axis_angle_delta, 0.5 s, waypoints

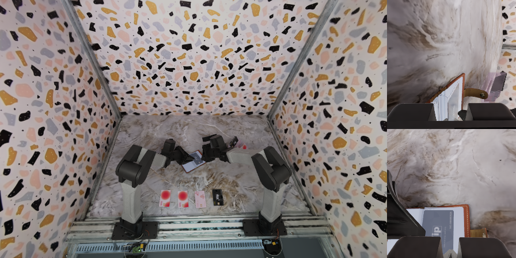R 368 -32 19, 46 55 -70, 50 -81 -31, 0. L 365 31 25, 44 -70 -56, 30 -47 83, 10. Camera -133 61 883, 66 -4 -75, -3 -100 3

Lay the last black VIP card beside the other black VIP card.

right position: -0.6 -0.2 -0.8; rotation: -0.30 0.83 0.47 1.8
left position: -0.3 0.1 -0.2; rotation: -0.84 -0.54 -0.01 9.6; gripper: 0.7
